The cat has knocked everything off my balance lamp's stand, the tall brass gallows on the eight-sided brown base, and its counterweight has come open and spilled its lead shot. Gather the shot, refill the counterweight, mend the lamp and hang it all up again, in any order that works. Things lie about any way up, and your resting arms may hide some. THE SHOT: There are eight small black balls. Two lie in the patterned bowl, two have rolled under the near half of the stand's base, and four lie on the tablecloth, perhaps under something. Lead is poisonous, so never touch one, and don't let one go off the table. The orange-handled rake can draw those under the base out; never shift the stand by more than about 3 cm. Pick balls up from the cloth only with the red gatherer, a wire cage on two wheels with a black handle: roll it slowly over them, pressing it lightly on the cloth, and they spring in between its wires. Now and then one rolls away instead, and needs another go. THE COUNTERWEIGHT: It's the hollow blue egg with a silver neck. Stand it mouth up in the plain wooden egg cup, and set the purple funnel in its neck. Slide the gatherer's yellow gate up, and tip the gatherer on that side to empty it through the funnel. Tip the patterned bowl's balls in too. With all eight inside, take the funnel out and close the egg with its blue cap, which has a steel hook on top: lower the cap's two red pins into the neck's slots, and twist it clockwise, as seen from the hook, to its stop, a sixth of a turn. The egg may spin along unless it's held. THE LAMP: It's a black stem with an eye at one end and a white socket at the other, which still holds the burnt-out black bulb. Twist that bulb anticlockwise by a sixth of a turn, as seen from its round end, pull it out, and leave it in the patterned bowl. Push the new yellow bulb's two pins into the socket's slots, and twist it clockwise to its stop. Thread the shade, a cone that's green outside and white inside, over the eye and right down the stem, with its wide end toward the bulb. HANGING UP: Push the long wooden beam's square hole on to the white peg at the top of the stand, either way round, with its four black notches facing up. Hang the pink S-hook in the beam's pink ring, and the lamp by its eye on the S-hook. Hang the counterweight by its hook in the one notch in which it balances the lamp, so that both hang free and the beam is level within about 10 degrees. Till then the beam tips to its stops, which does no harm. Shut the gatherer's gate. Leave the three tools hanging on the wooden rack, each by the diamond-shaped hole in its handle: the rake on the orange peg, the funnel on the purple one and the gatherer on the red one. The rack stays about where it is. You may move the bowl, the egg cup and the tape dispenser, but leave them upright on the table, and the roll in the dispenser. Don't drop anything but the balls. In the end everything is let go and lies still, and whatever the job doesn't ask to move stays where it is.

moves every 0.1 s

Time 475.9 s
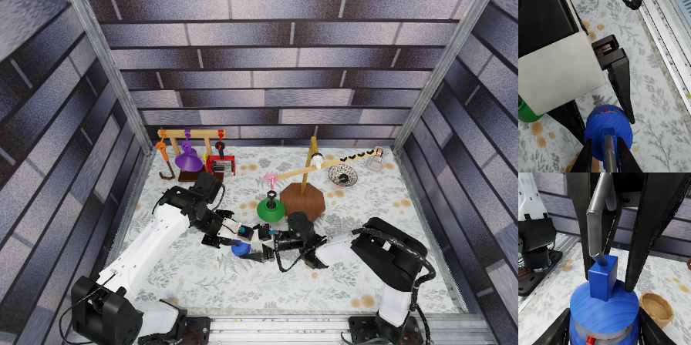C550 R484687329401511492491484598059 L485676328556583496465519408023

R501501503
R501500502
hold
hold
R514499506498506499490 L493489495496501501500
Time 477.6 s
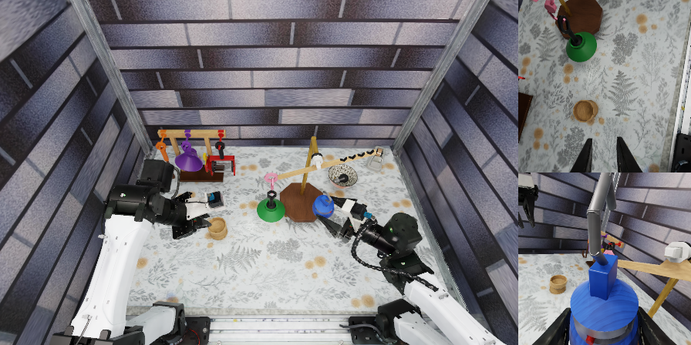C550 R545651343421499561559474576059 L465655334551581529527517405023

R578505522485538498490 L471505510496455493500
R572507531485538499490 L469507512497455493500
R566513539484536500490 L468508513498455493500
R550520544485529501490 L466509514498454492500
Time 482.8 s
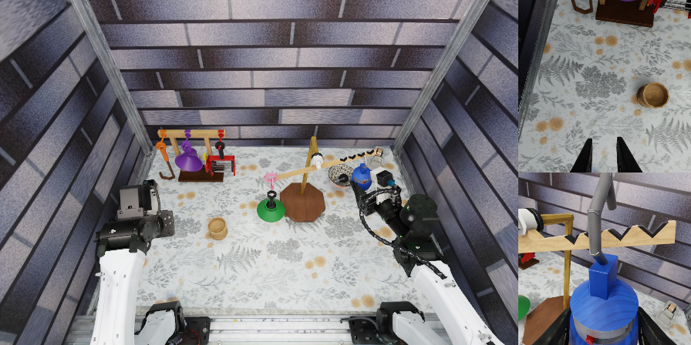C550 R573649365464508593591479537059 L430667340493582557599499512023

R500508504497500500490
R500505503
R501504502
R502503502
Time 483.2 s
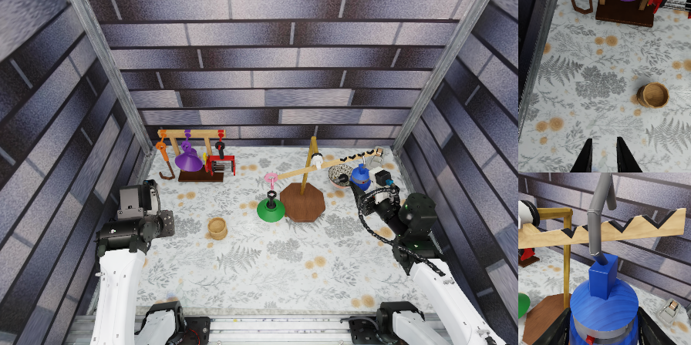C550 R573650366464510593591480537059 L430667340493582557599499512023

R502502502
R501501502
R501501501
hold
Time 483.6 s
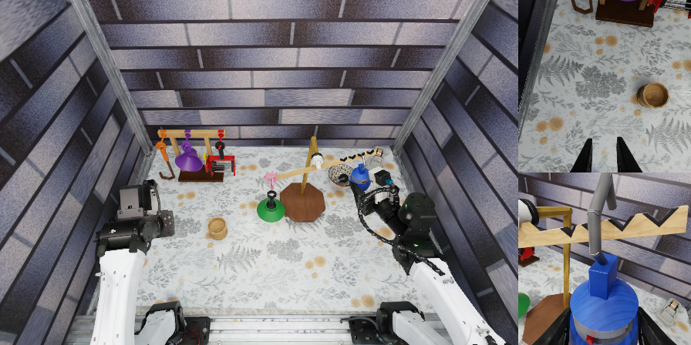C550 R573651366464510593591480537059 L430667340493582557599499512023

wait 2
R501499506
R501498511
R501498510
R501498509
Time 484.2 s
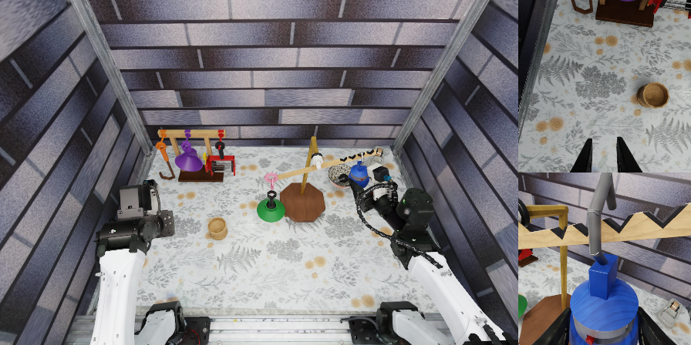C550 R573651369464511593591480537059 L430667340493582557599499512023

R502498507
R502497509
R502498507
R502500506
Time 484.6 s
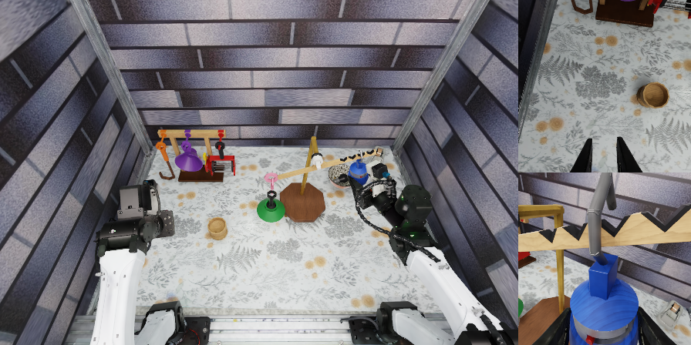C550 R573651371464511593591480537059 L430667340493582557599499512023

R503502505
R503504505500499500490
R502504503
R501502501
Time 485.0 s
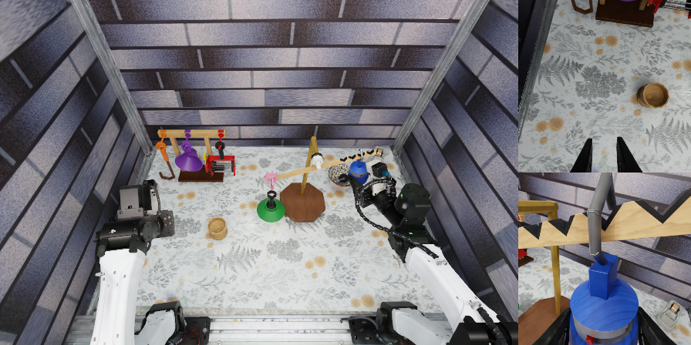C550 R574652373465511593591480537059 L430667340493582557599499512023

hold
hold
hold
hold
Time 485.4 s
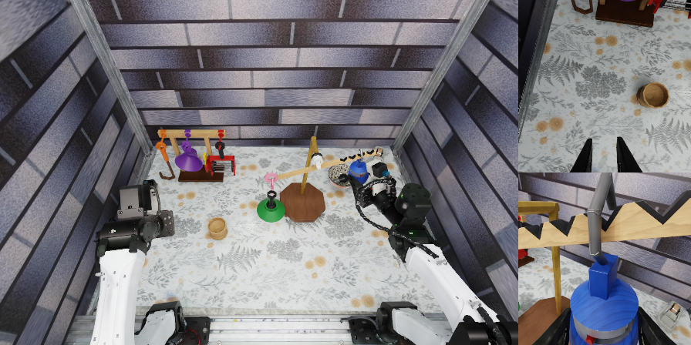C550 R574652373464511593591480537059 L430667340493582557599499512023

hold
hold
hold
hold
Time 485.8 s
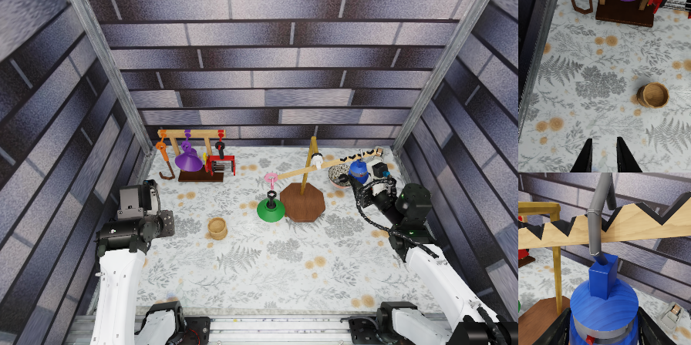C550 R574652373464511592590480538059 L430667340493582557599499512023

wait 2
R501505500
R502509500500500499490
R501513500500500502490
R500518499499500505490
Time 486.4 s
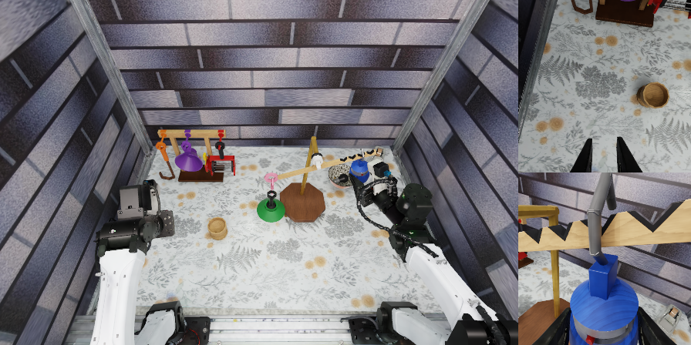C550 R574651373464508593590479537059 L430667340493582557599499512023

R498525499498500508490
R497527499498501510490
R496525499498501511490
R494525498498501511490
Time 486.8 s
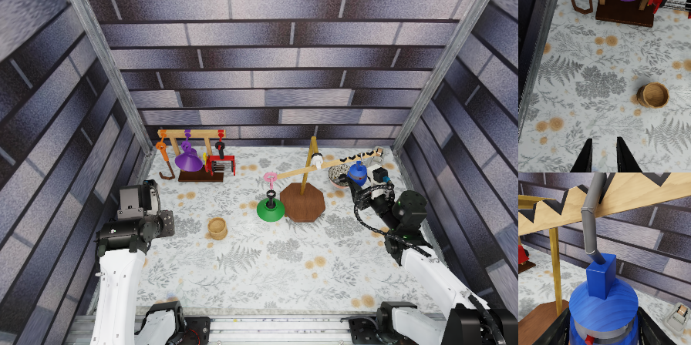C550 R574656373463504593592485537059 L430667340493582557599499512023

R493528498497501512490
R492531498496501512490
R492532497495501510514
R493532497494501508500
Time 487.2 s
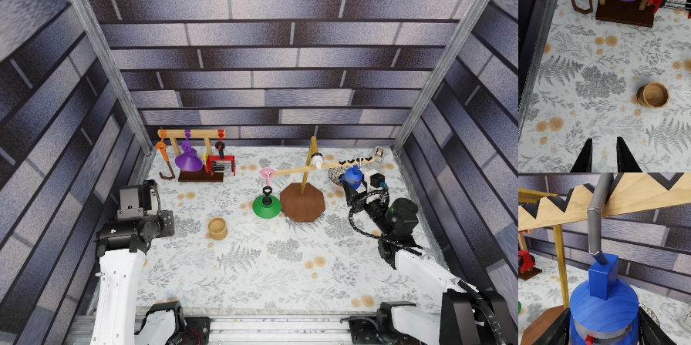C550 R571661373462500592592493538065 L430667340493582557599499512023

R496526497494501506500
R498523497494501504491
R499522497493502503523
R499524497492502502526
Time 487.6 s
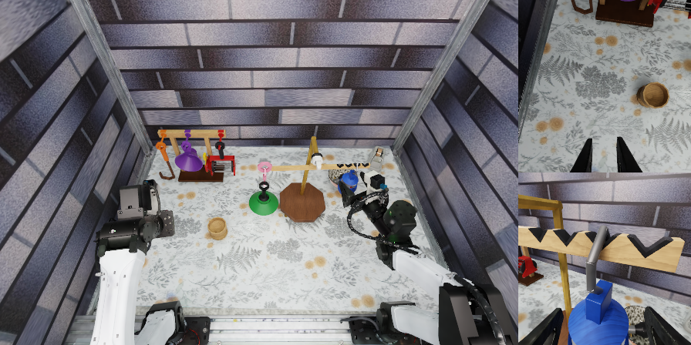C550 R571660373462496592592494538085 L430667340493582557599499512023

R499527497491501501517
R499529497490501501500
R499525497491501501500
R500518499493501501500
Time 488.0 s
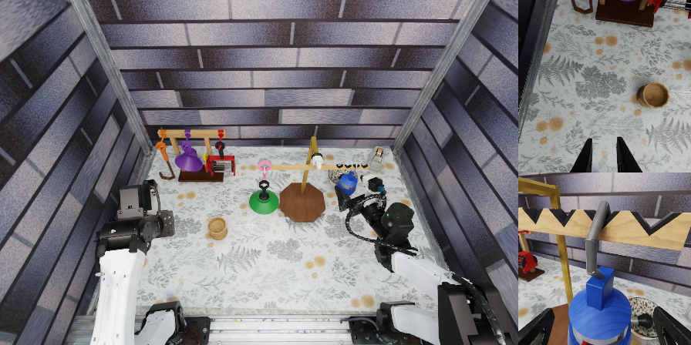C550 R570665373462500593593497538093 L430667340493582557599499512023

R500510500496501500500
R501506500
R500503500
hold
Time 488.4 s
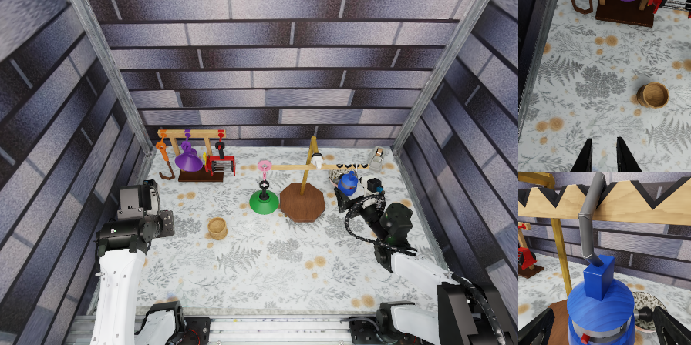C550 R571667373463503593593499537093 L430667340493582557599499512023

hold
hold
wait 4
R503501488499498500500
R505504477498497500500
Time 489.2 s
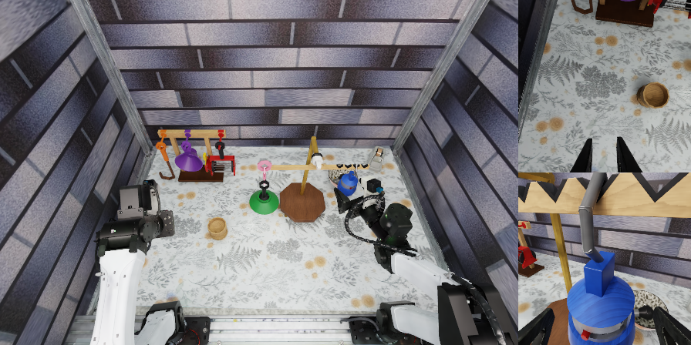C550 R571668371463504593593499537093 L430667340493582557599499512023

R509504465497497500500
R512502461498497500500
R514501460498497500500
R513504461497497500500
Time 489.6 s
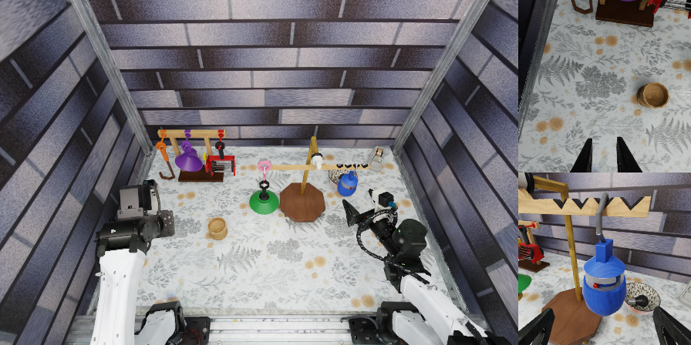C550 R575666359463502593593498537093 L430667340493582557599499512023

R512504469498498500500
R510504476498499500500
R505507487497499500500
R501508493497499500500
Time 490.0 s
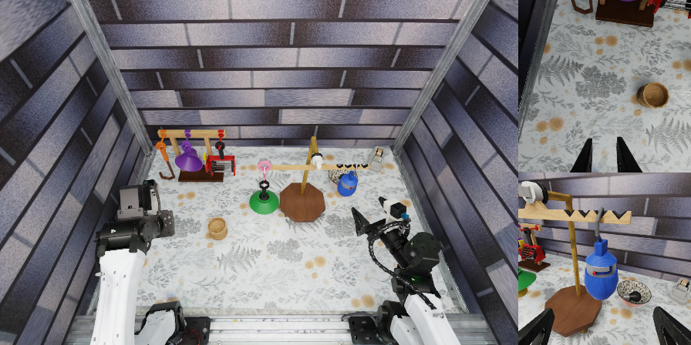C550 R579664352464500593593497536093 L430667340493582557599499512023

R498507497497498500500
R499505498
R499502499
hold
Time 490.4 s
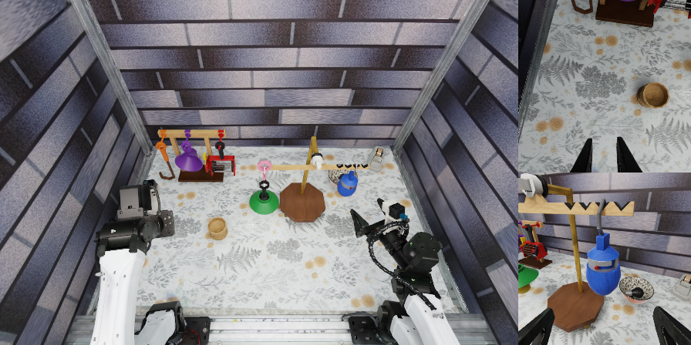C550 R578666352463502593593499537093 L430667340493582557599499512023

hold
hold
hold
hold
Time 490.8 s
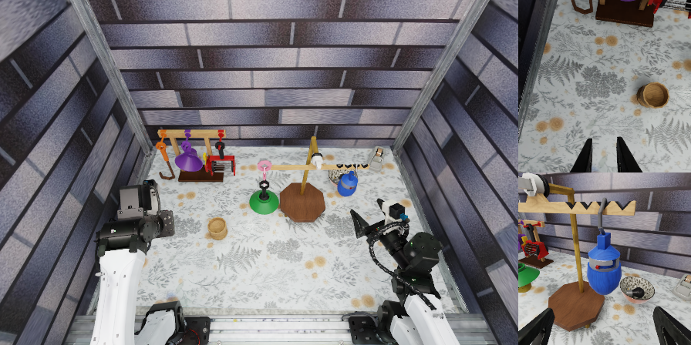C550 R578666352462502593593499538093 L430667340493582557599499512023

hold
hold
hold
hold
